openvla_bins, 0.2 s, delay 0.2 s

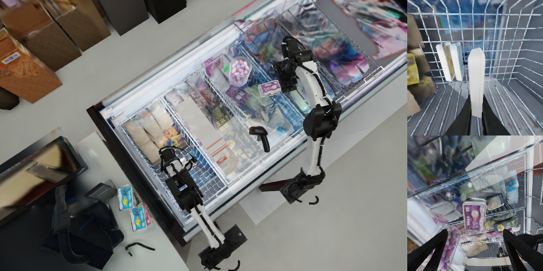R 353 -248 1186, -2 14 99, 30 95 -13, 93. L -128 209 1392, 3 30 95, 60 76 -26, 15. Camera 1620, 0 -23 -97

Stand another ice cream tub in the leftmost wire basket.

128 130 145 120 130 127 233 128 132 145 129 128 128 33
